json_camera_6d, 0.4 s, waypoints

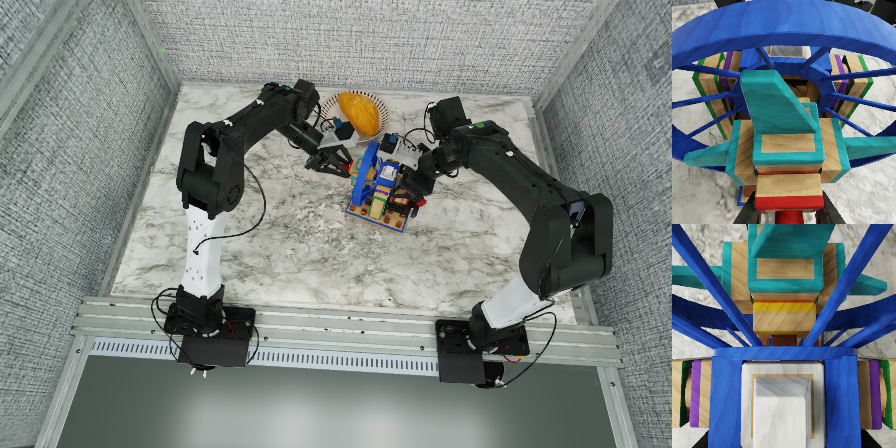R 145 -98 852, -52 22 82, 34 -83 44, 66. L 27 -132 877, 78 54 32, -36 81 -47, 31. Camera 865, 0 -46 -89
{"right": {"position": [0.145, -0.098, 0.852], "rotation": [-0.783, -0.512, -0.353, 0.343, -0.829, 0.442], "gripper": 0.066}, "left": {"position": [0.027, -0.132, 0.877], "rotation": [0.506, -0.250, -0.825, -0.364, 0.806, -0.467], "gripper": 0.031}}

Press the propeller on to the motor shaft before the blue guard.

{"right": {"position": [0.145, -0.100, 0.853], "rotation": [-0.782, -0.511, -0.358, 0.343, -0.831, 0.437], "gripper": 0.066}, "left": {"position": [0.028, -0.133, 0.876], "rotation": [0.503, -0.246, -0.829, -0.366, 0.808, -0.462], "gripper": 0.000}}
